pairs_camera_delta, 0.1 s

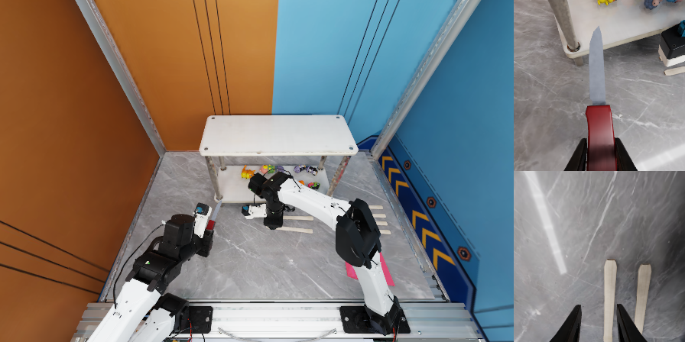R 62 203 786, 1 66 75, 13 -75 65, 34. L -166 205 685, 23 -5 97, 94 25 -21, 26. Camera 797, -1 -64 -77

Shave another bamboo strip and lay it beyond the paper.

R: position x=-1 y=-6 z=+12 rotation rx=+1.2 ry=-0.6 rz=-0.4 grip=+1 | L: grip=-26
